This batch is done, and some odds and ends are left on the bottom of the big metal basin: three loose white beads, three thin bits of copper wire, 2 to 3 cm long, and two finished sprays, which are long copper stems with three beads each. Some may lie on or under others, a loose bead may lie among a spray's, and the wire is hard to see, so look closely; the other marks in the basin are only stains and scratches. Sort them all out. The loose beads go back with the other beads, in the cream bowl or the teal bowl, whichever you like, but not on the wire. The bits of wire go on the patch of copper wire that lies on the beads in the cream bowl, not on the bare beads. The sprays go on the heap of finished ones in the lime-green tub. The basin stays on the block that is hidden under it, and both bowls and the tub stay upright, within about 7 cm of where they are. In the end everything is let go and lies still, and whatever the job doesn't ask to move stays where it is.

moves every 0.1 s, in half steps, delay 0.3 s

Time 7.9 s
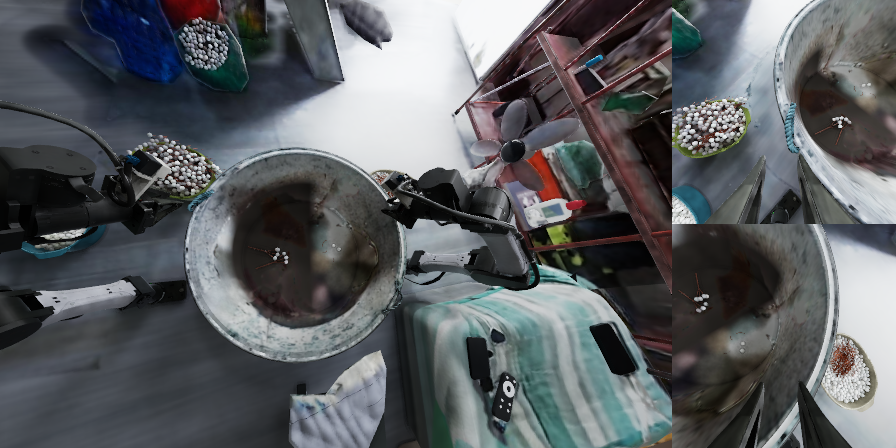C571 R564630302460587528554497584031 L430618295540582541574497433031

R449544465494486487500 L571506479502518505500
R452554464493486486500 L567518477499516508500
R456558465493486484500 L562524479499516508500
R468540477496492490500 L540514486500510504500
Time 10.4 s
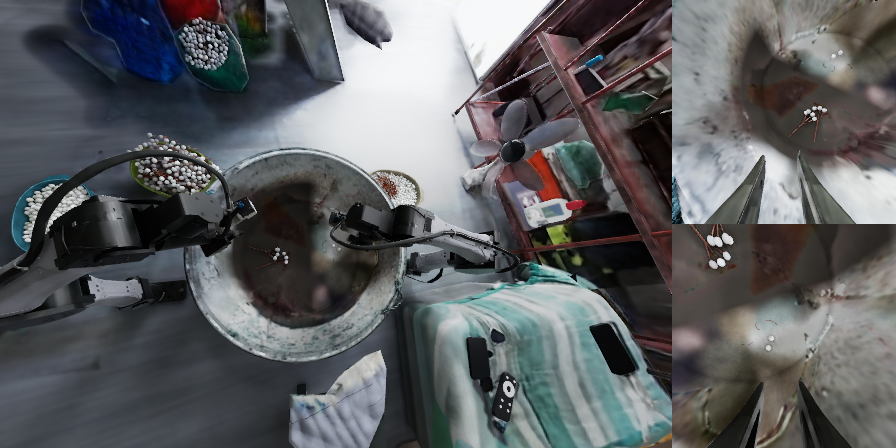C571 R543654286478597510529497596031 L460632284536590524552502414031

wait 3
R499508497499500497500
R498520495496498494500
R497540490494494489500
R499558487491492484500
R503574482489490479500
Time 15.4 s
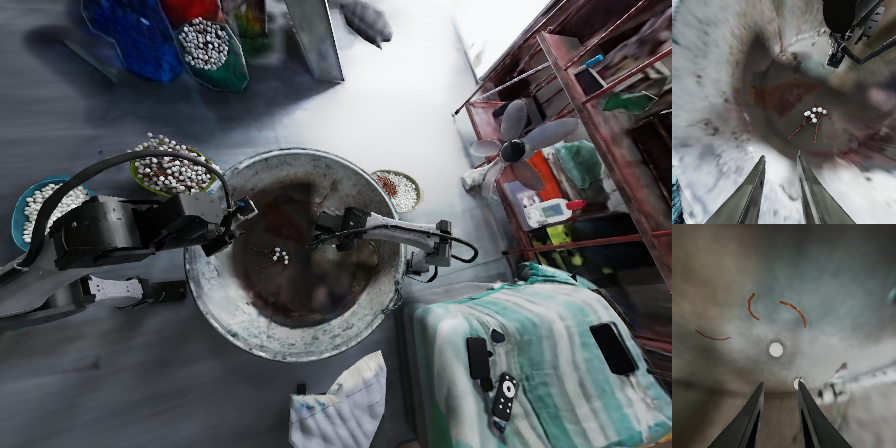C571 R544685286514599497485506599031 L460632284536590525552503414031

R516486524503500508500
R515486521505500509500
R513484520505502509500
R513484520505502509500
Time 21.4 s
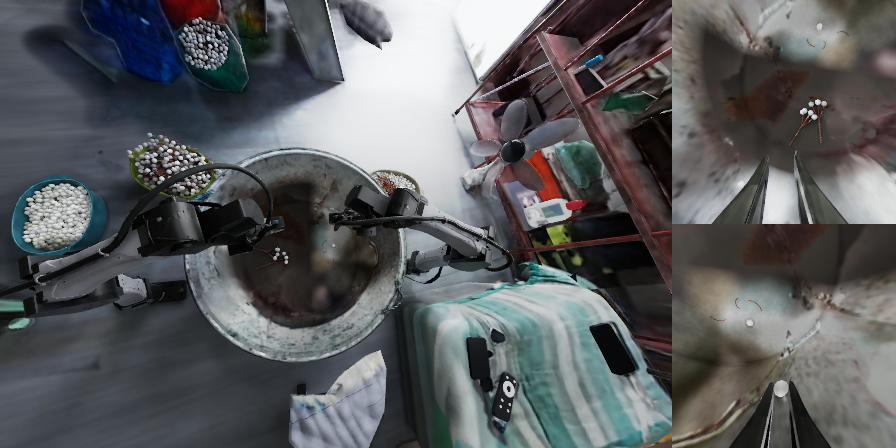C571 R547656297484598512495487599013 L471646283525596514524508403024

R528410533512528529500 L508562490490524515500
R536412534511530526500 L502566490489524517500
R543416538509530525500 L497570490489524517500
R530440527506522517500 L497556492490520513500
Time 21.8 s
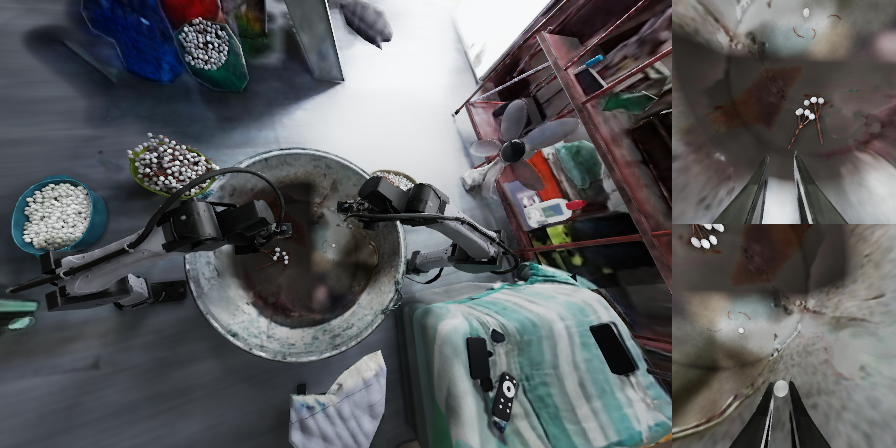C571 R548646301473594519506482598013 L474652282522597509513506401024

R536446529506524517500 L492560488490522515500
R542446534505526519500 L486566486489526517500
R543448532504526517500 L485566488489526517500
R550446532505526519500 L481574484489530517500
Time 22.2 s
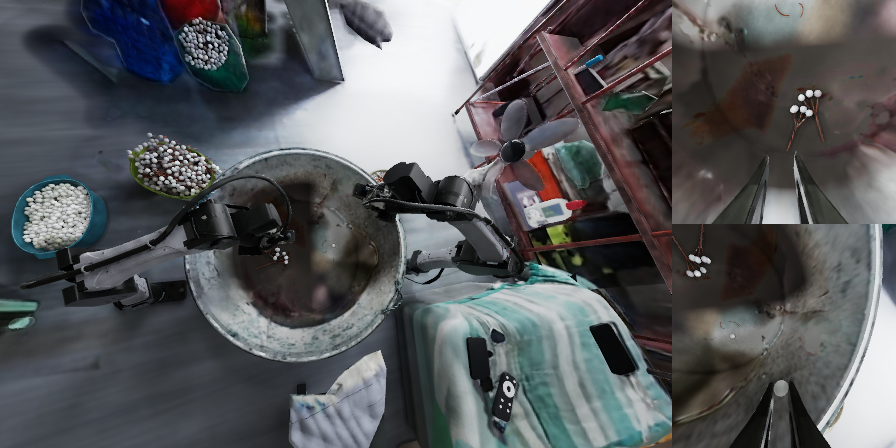C571 R553635307466590527520479596013 L474659281515599503502503400024

R553450534505528519500 L473580481488534519500
R561458541503532519500 L469582481488534519500
R564462540502532518500 L472574483490530513500
R566478539498532516500 L481552488493522508500
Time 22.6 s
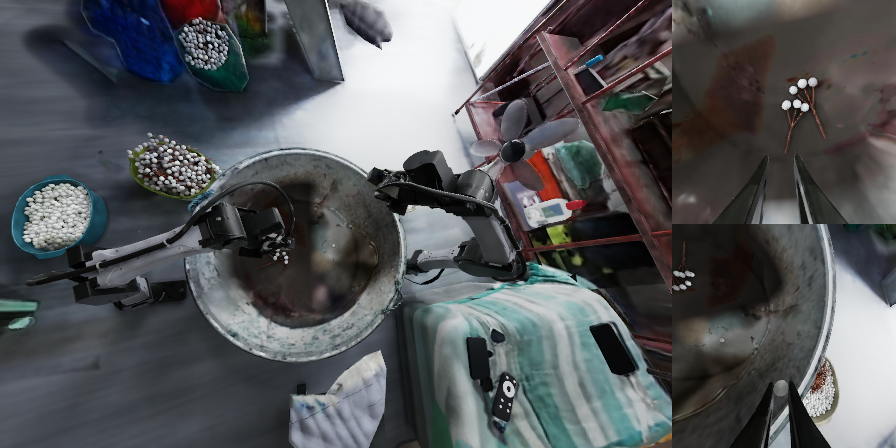C571 R560628313464587534534479592013 L471668278507600498490498401024

R568492535495532513500 L484528492495514507500
R565510530490530509500 L493512495497508501500
R562528529488530504500 L493510495
R558544527482530502500 L493510497
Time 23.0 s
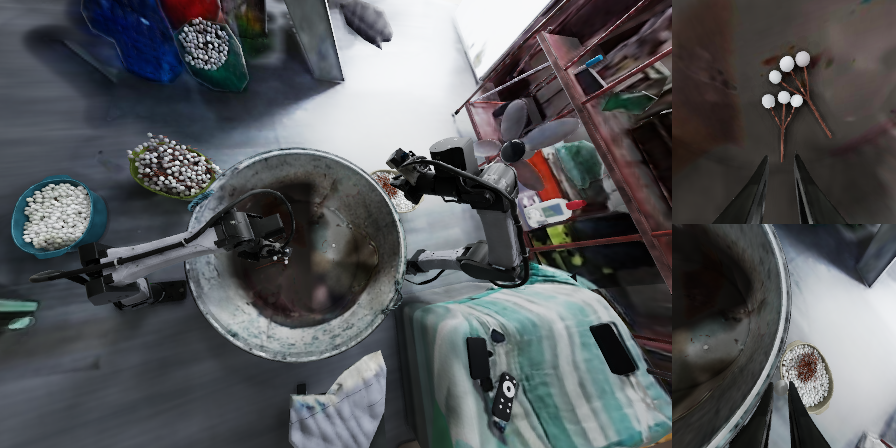C571 R571624321465584541551480584013 L468677276499600494478494403024

R556550527481530499500 L493510497
R555554524480528501500 L495504496
R551558522478528500500
R549562522478528500500
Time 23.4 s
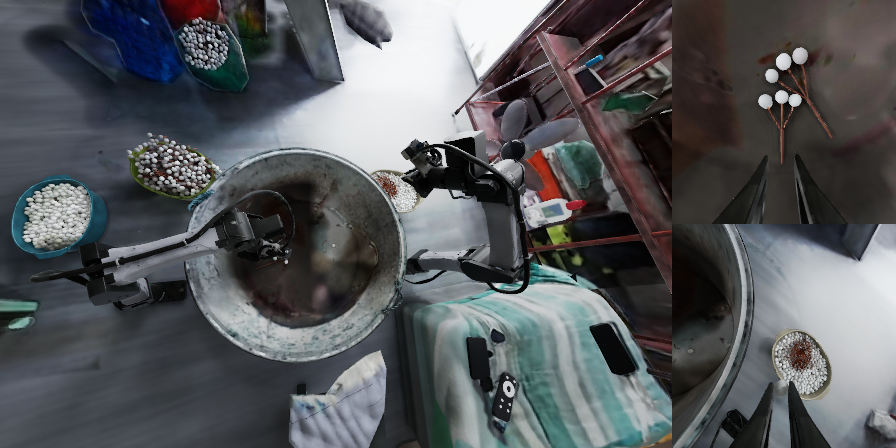C571 R582628327472586542565485574013 L468678276498600494476493403024

R547564523479528498500 L500496500
R544570524477528497500 L499494502
R542574525475528497500 L499494502
R542580525475528497500 L499494502
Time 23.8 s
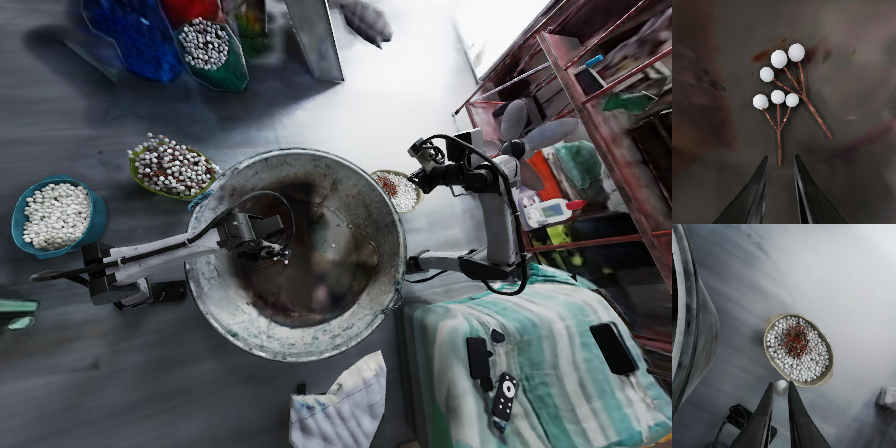C571 R592635331480591536576491565013 L468679276497600493475492404024

R542582525475528497500 L499494502
R544582524475528497500 L499496502
R545582522475526497500
R546582520475526497500
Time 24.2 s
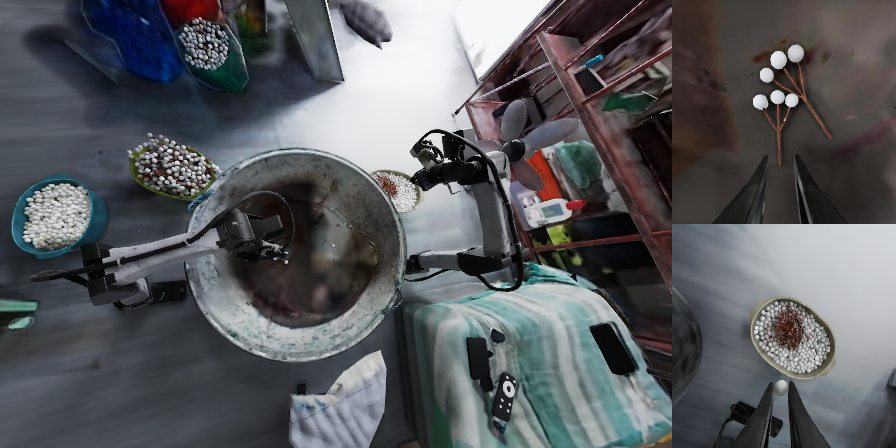C571 R600645335487595529584495554013 L468679276498600493475492404024

R544580520477526497500
R545580518477528497500
R547582517477528497500
R550582515478530496500
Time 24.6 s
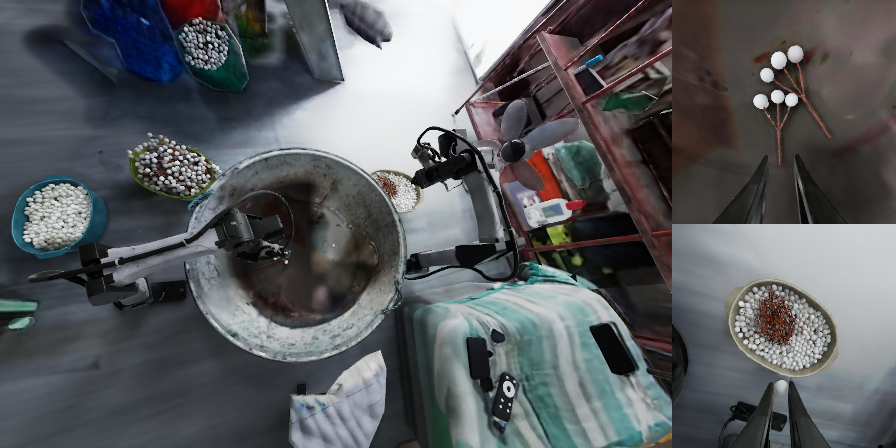C571 R608656339493598519590498543013 L468679276498600493475493404024

R550582515478530496500
R551582512480530496500
R552584510481532495500
R549586506481530495500
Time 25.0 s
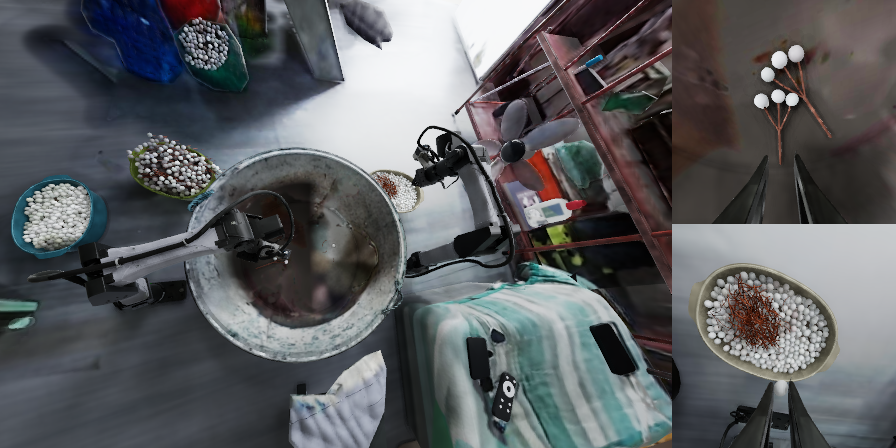C571 R615666343495599510595501531013 L467679276498600493475493404024

R543584504483528495500
R531566497484522496500
R524558494487516495500
R517554494491514496500
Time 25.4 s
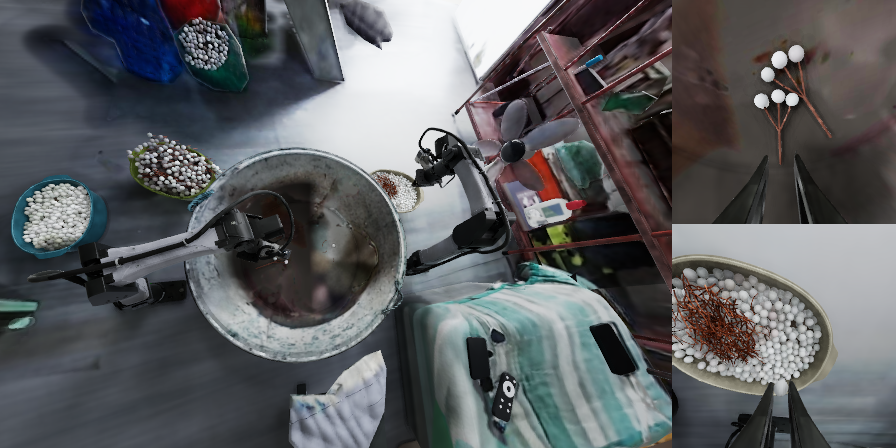C571 R622677346497600503599503517013 L467679276498600493475493404024

R518556492491512496500
R513546488491510496500
R509542488491508496500
R509540488493508497500
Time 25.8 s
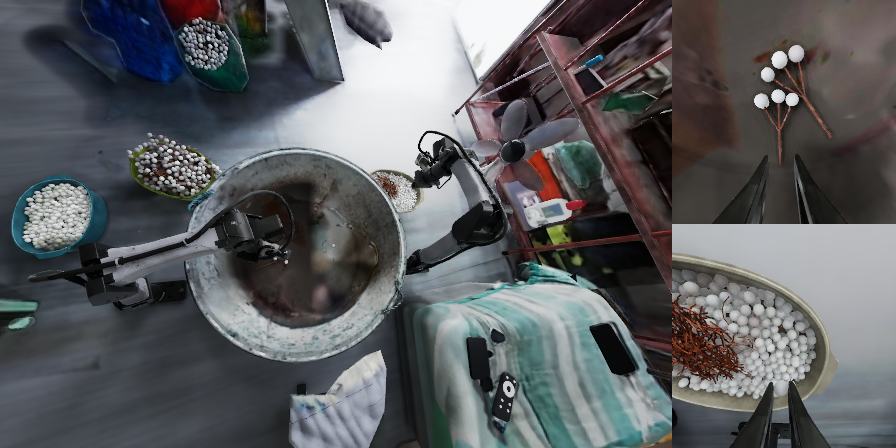C571 R626684347497600500599503510013 L467679276498600493475493404024

R509542488493506497500
R510542487491506496500
R507536488493506497500
R507536488493506497500
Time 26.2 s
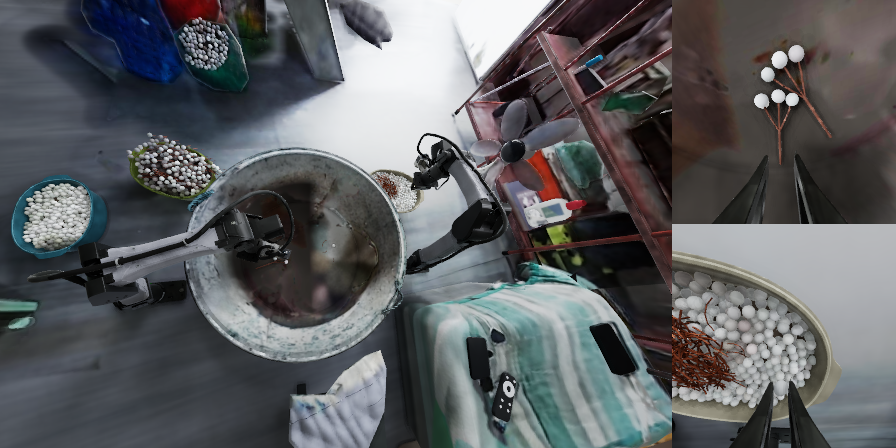C571 R626687347497600499600503508013 L467679276498600493475493404024

R507536488493506497500
R505536487493506497500
R505532487493506497514
R505526487493506497511
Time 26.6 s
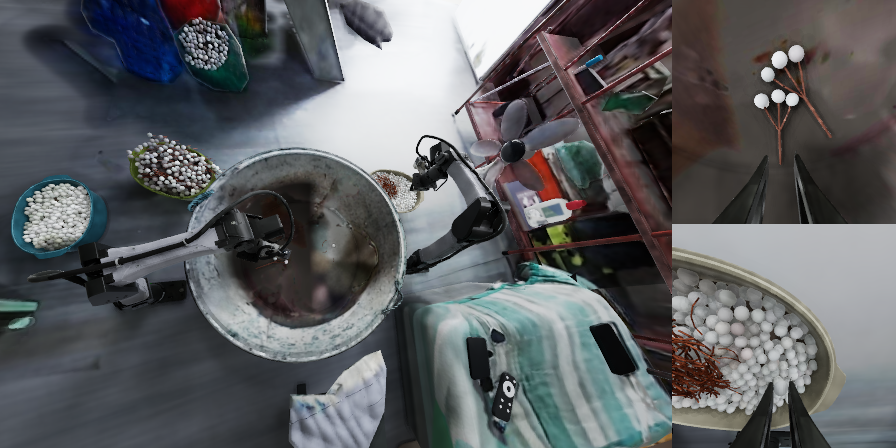C571 R627690347497600498600503507013 L467679276498600493475493404024

R505524487493506495506
R505524487493504495500
R504518489494504498500
R502510494
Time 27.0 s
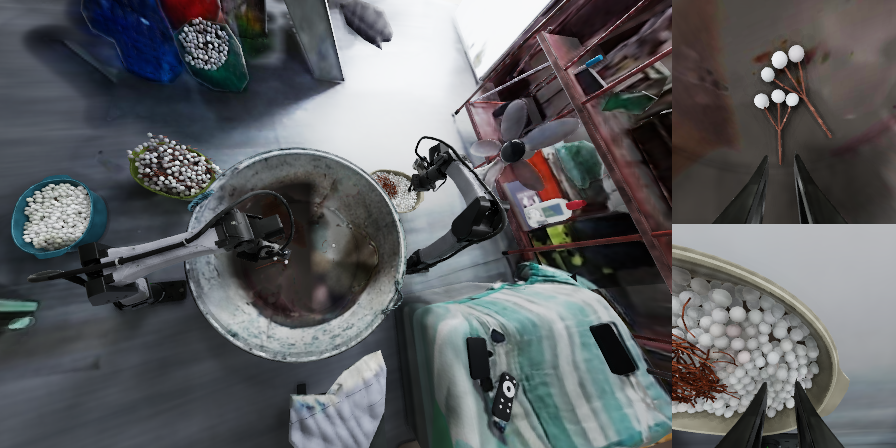C571 R627691347498600498600503507024 L467679276498600493475493404024

R501504498
hold
hold
hold
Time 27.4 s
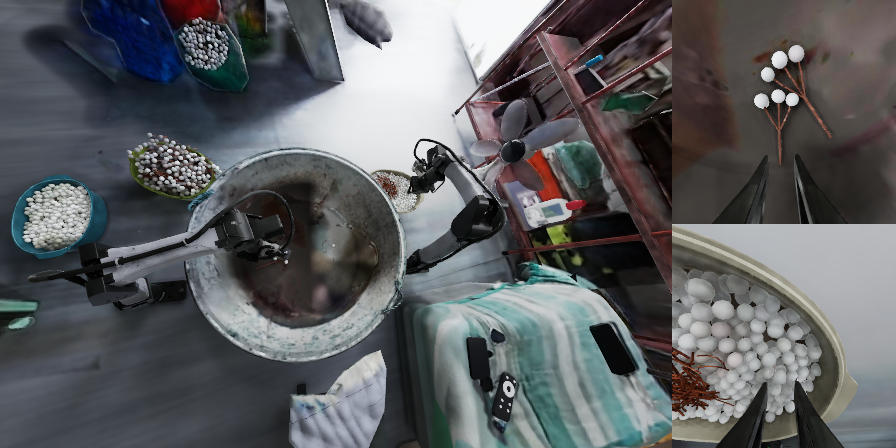C571 R627693345499600495600502505024 L467679276498600493475493404024

hold
L499508502
L499514504497498501500
L497524503
L497532503
L496536499
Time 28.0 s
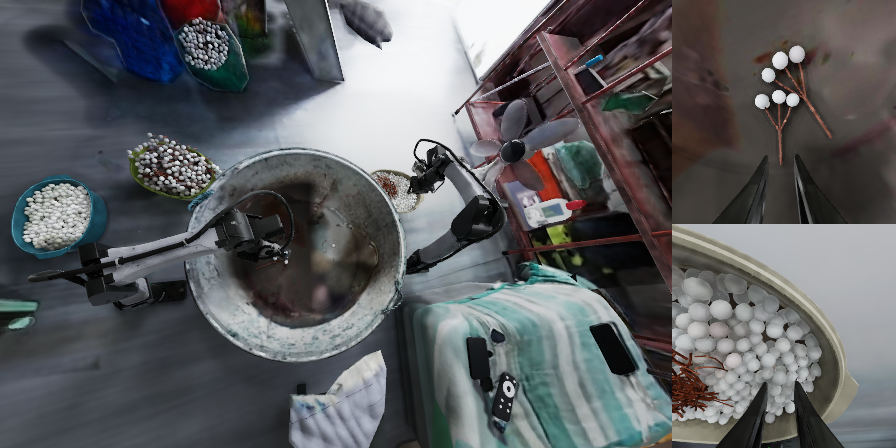C571 R627694345499600495600501504024 L468679276498600493475493403024

L495534496
L496532494
L496528494
L498520495
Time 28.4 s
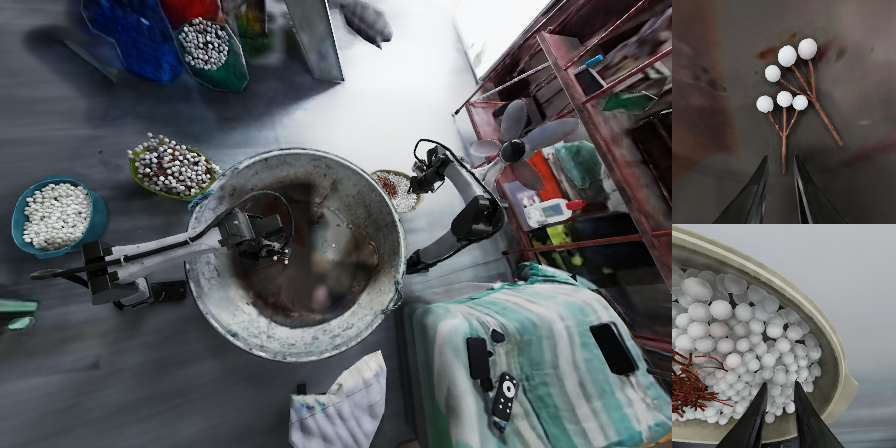C571 R628694345499600495600501504024 L467683277499600493476493403024

L498516495
L500512496497500501476
L500508496497500501476
L500506496497500501494
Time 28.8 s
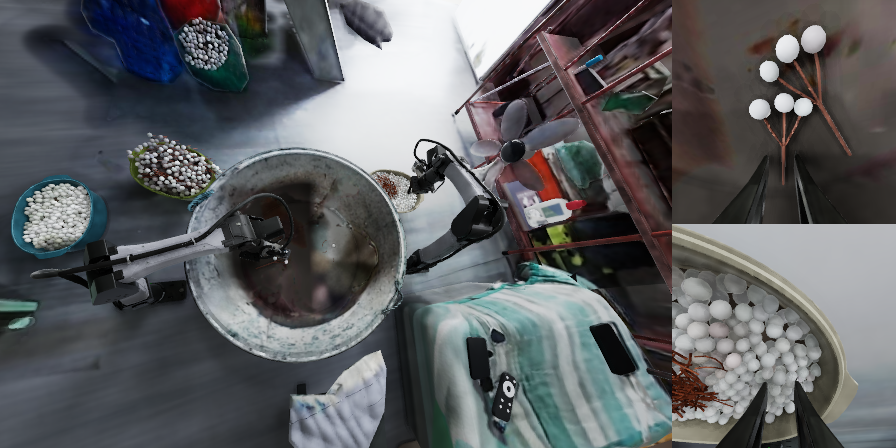C571 R628694345499600495600501504024 L467687277498600493476492403024

L500508496
L500506496
L500506496
L500496496
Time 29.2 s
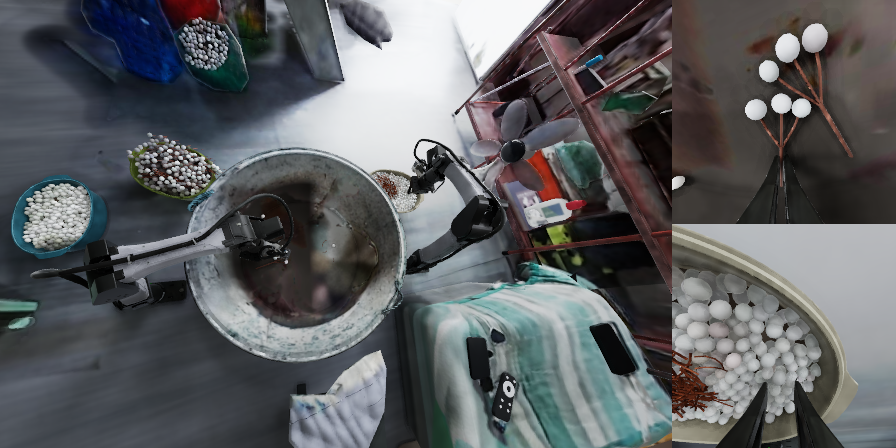C571 R628694345499600495600501504024 L467687277498600493476492403004

L499484497
L499464497
L506444500
L515426506502500494497
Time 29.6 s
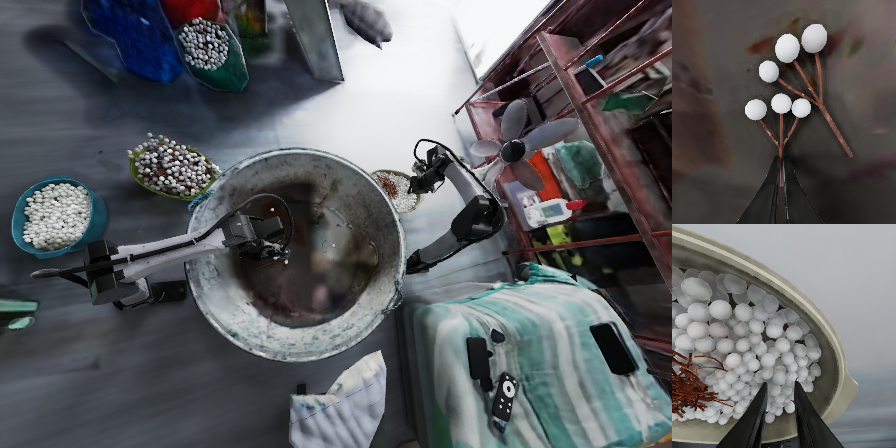C571 R628694345499600495600501504024 L467687277498600492476492403004

L515420506503500493497
L515446506502500494497
L513474505
L509492506
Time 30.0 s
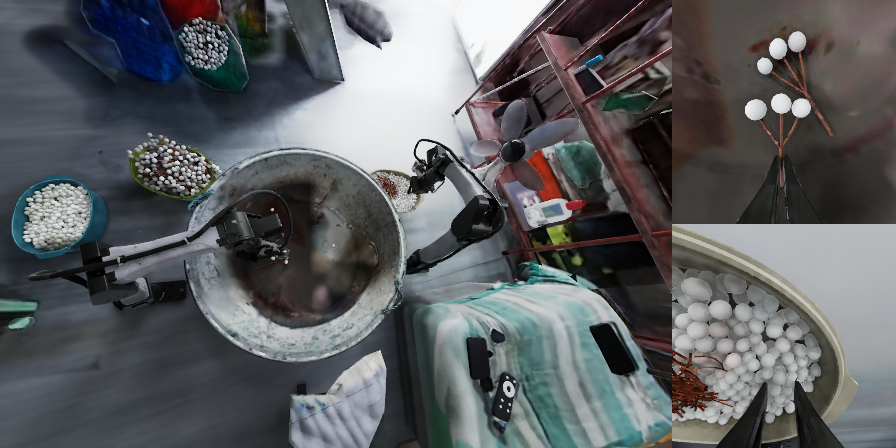C571 R628694345499600495600501504024 L466679276497600491476490403004

L507496505
L507496505
L507496505
L505500504
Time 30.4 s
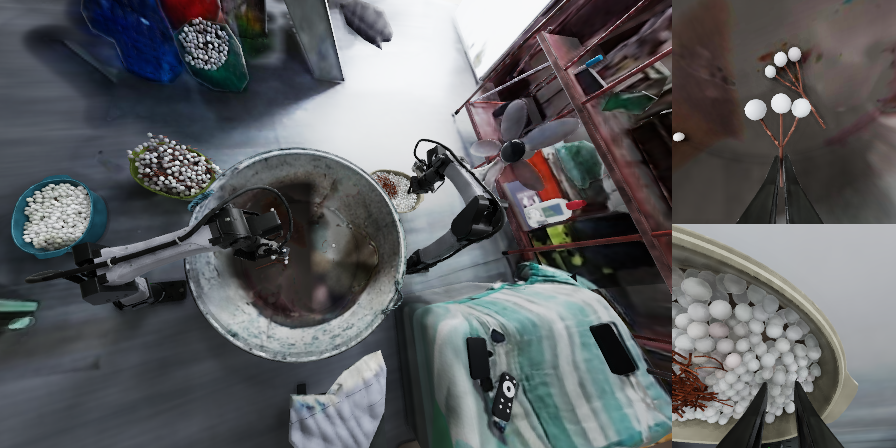C571 R628694345499600495600501504024 L467674276499600492476492403004

L503504503
L501504503
hold
hold
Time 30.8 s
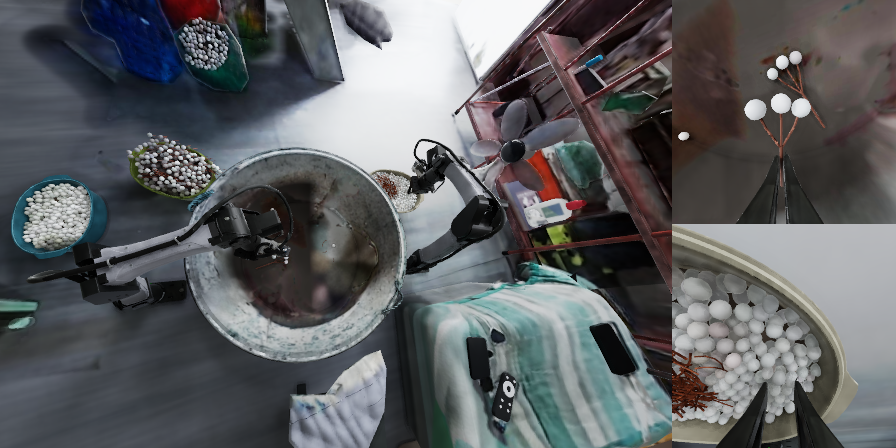C571 R628694345499600495600501504024 L467673276499600492476492403004

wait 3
R500480500 L503478503504500495497
R500458500 L507456509507500492497
R490430503504496500500 L513448516513498484497
R483408515513494501500 L515450523516496476497
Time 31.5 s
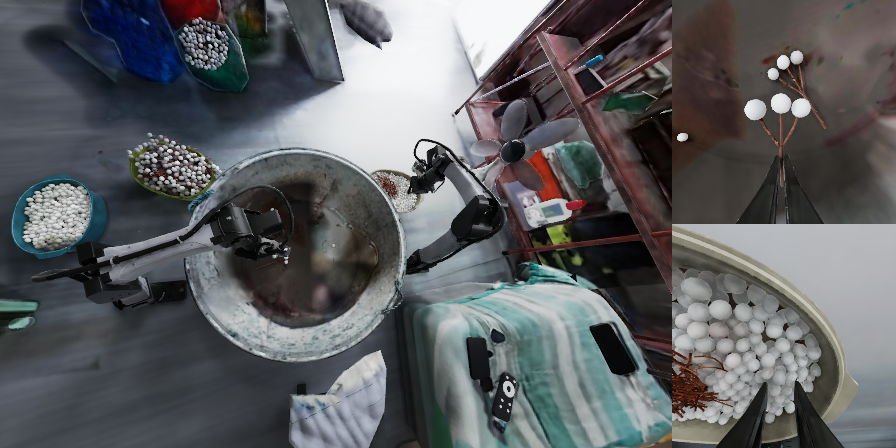C571 R628694345499600495600501504024 L468673277499600492476492403004

R479408515517492500500 L508456523518496477497
R464402509523488503500 L499448523520494476497
R448398501526482504500 L496450522521494474497
R439394497528478507500 L495456524521494474497
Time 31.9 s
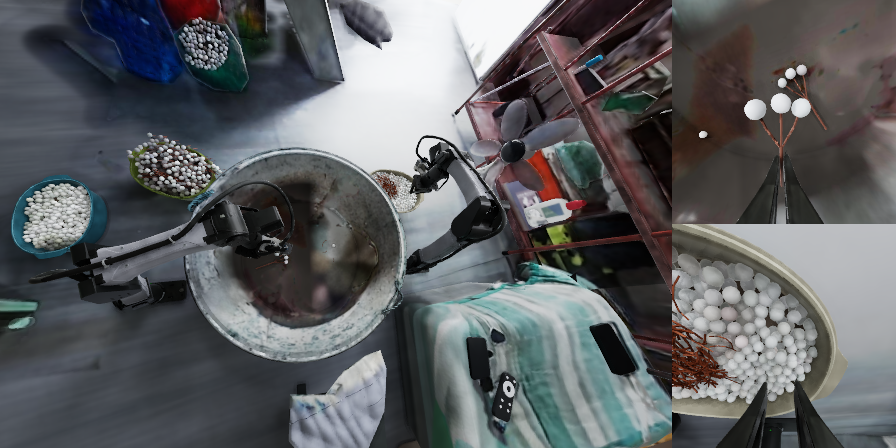C571 R627687344499600491600502504024 L471668279506600495476497403004

R451414500523482507500 L490468515517494485497
R448418496525482508505 L485466516517492485497
R442418488524480510505 L490460520518492481497
R432406482526476510500 L489450523521490478497
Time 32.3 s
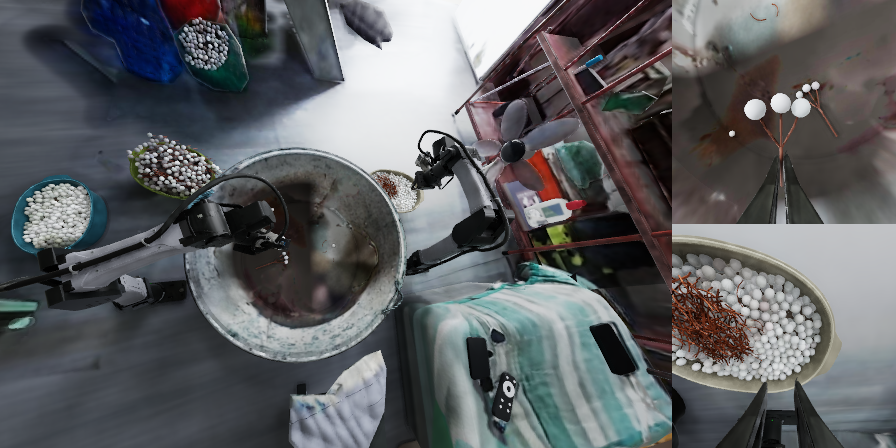C571 R622676343498600498599502511024 L473661282522597504478509403004

R447418488524480510500 L484458518517492483497
R436406483528478511500 L477434525520488482497
R420392473529474514500 L475406537523484479497
R404372466536468517500 L466374547528482479497
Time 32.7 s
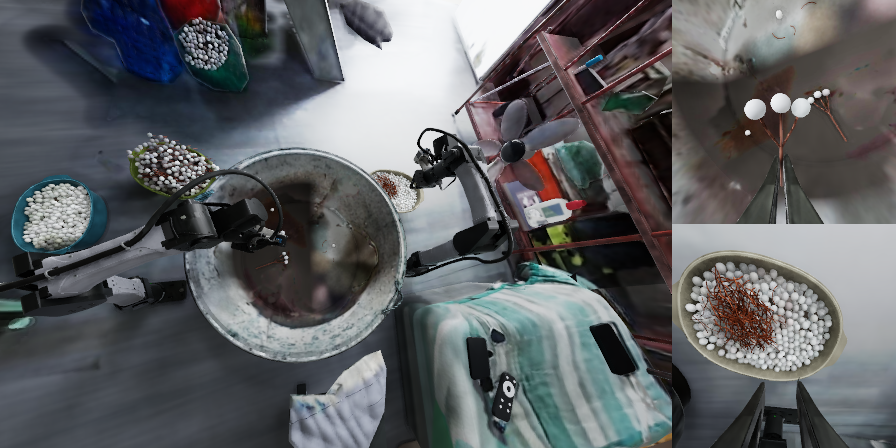C571 R615668340496600505598503519028 L474656285532594512482519403004

R401360463542470519500 L463344550528482479497
R405362456541470521500 L454338551530480479497
R407368452541472522500 L456346556532480478497
R410380449536472523500 L452382563530480484497
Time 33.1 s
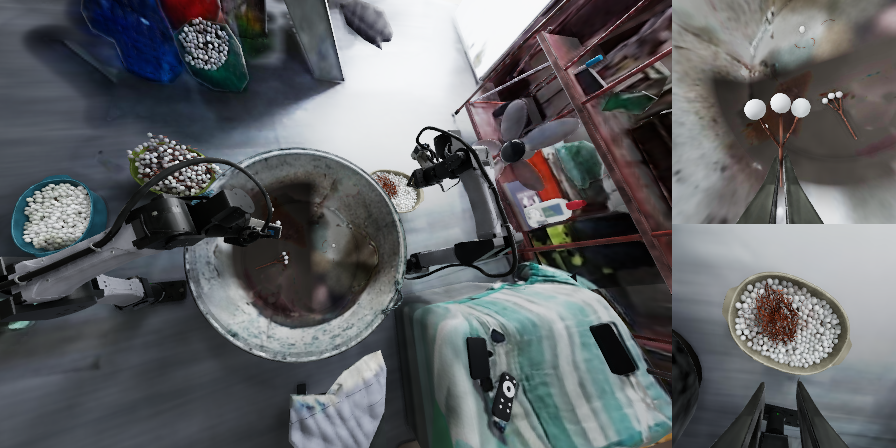C571 R604655337490598517594504534028 L470644290537590522490528405004

R414388446532474521500 L447408569527480487497
R423406446525476518500 L440442569519480495497
R431420447521478517500 L436462563515482500497
R437432447518480514500 L435486556509484504497
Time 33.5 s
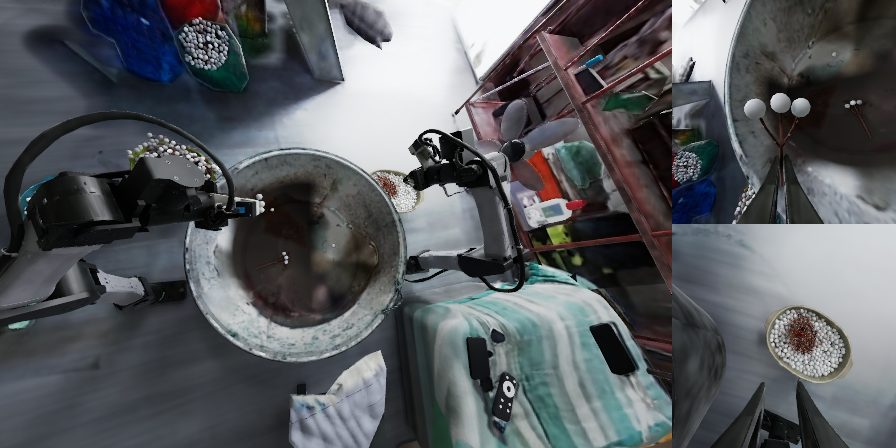C571 R590639332478592533587503550028 L463618298546580539504542409004

R437438447517480511500 L432498553506484507497
R438446445515480510500 L428508547501484509497
R438456445512480507500 L426514542498484510497
R437470447507480505500 L425522537496486511497
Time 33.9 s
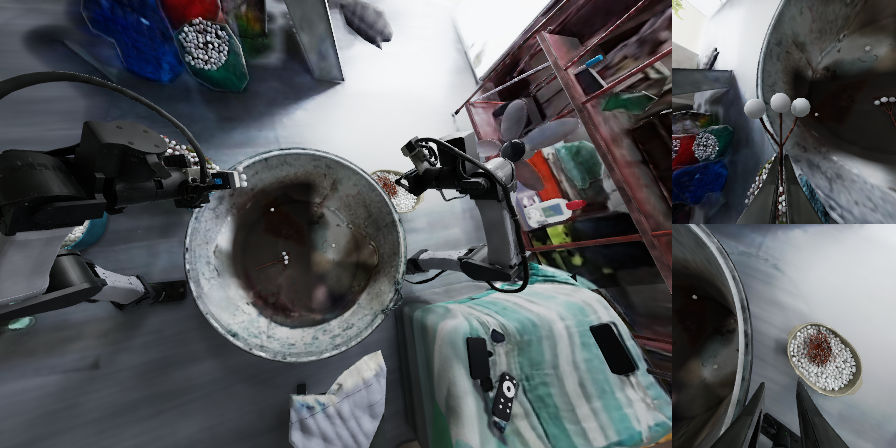C571 R577630325467587536578504563028 L453613309543576549516547413004

R436482449506480502500 L429528532493486512497
R440504450500480496500 L431530528491488512497
R442514451498480493500 L433532527492488510497
R446524453497482490500 L436540531489488511497
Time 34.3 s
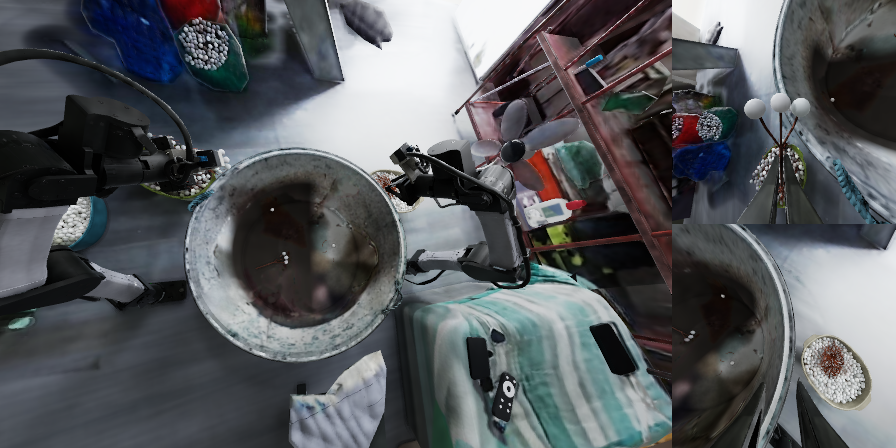C571 R566626316460585534568503573028 L441616319533579552523546414004

R451530450496482488500 L437542529489488511497
R456542453493484484500 L440542528489488511497
R460552454492484482500 L441552528486488514497
R466562454491484479500 L445556530486488514497
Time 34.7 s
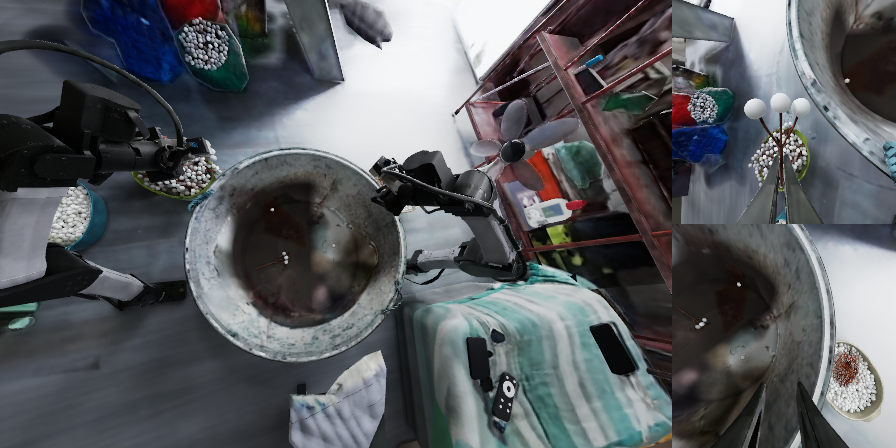C571 R556630309460588527558501581028 L429621326523584550529543415004

R468564455491484479500 L444564534483488515497
R470564456491484479500 L444570534483488515497
R469564458491484479500 L442568533483488515497
R471566459488484480500 L442566533485488516497
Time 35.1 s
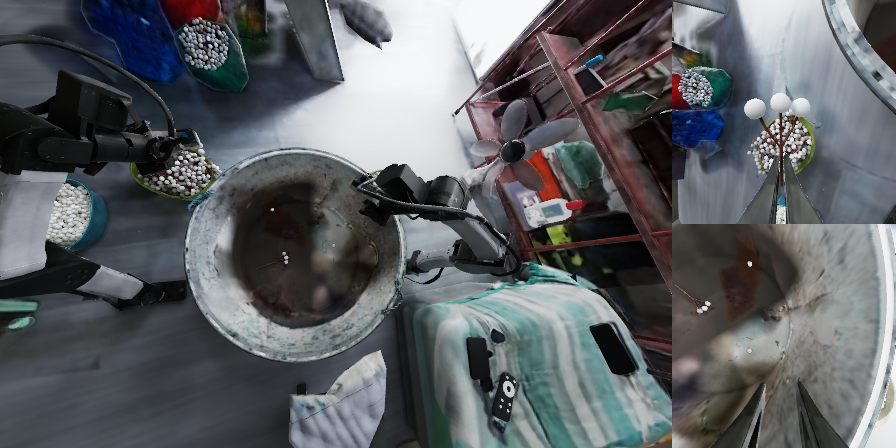C571 R549639303468593519550500587028 L419627331514587547535540415004

R472566457488484480500 L439564534487488516497
R473566455488482482500 L437566533486486518497
R472568452488480482500 L436564533486486518497
R472568450488478482500 L435564534488484519497
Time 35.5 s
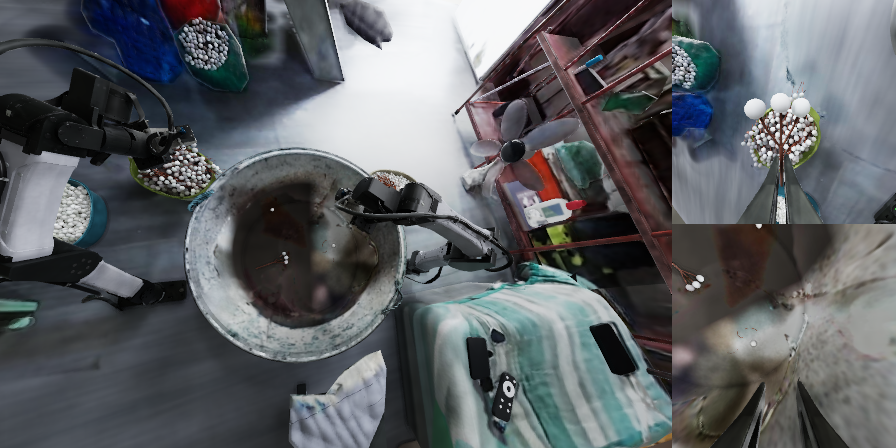C571 R545651297479597511543499590028 L410637337506592539540534415004

R472570450488476482500 L433564534488484519497
R475570449487476484500 L432566531487484521497
R479570451487476484500 L431566528489484522497
R482572452488478487500 L433570527490484520497
